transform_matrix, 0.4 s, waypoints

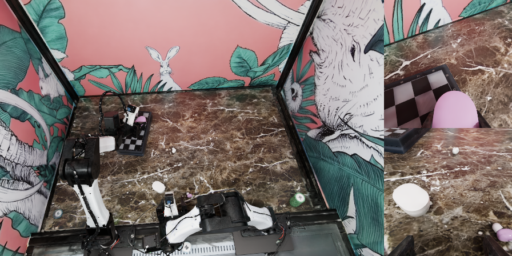R 119 59 30, 91 3 -41, 3 -100 1, 73. L 499 200 74, 71 -51 -48, -56 -83 6, 40. Camera -166 -9 986, 56 -4 -83, -7 -100 -1
right matrix: 0.412 0.035 0.911 0.119 0.024 -0.999 0.027 0.059 0.911 0.011 -0.412 0.030; gripper: 0.073
left matrix: 0.430 -0.560 0.708 0.499 -0.231 -0.826 -0.513 0.200 0.873 0.057 -0.484 0.074; gripper: 0.040

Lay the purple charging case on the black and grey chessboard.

right matrix: 0.412 0.036 0.910 0.119 0.019 -0.999 0.031 0.060 0.911 0.005 -0.413 0.030; gripper: 0.074
left matrix: 0.416 -0.336 0.845 0.530 -0.141 -0.942 -0.305 0.232 0.898 0.008 -0.439 0.077; gripper: 0.034
